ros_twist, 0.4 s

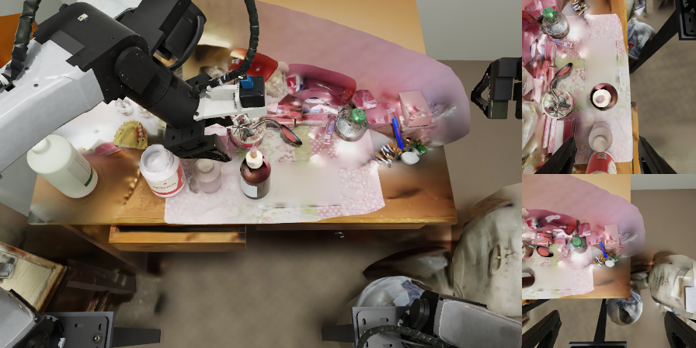R 270 -360 324, 48 -2 -87, -2 -100 1, 93. L 271 9 208, -5 -54 -84, -100 3 4, 58. Camera 1 -25 720, 38 -3 -92, -2 -100 3

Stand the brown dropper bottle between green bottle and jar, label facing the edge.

right_twist: {linear: {x: 0.000, y: 0.000, z: 0.000}, angular: {x: 0.00, y: 0.00, z: 0.00}}
right_gripper: {position: 0.093}
left_twist: {linear: {x: 0.000, y: -0.004, z: -0.005}, angular: {x: 0.00, y: -0.01, z: 0.00}}
left_gripper: {position: 0.057}
